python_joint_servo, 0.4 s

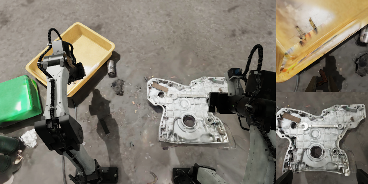R joints -13 77 98 -85 -7 -11, 273 -268 306, 45 2 -89, 0 -100 -2, 94. L joints 13 115 110 -67 1 -6, 444 332 166, 30 6 -95, 33 -94 5, 18. Camera 63 36 885, 38 0 -92, 1 -100 0
right.servo_j([-0.222, 1.345, 1.709, -1.479, -0.123, -0.188])
right.gripper.move(0.094)
left.servo_j([0.230, 2.015, 1.923, -1.172, 0.014, -0.113])
left.gripper.move(0.018)

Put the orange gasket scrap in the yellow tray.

left.servo_j([0.312, 2.246, 2.134, -1.099, -0.006, -0.054])
left.gripper.move(0.000)
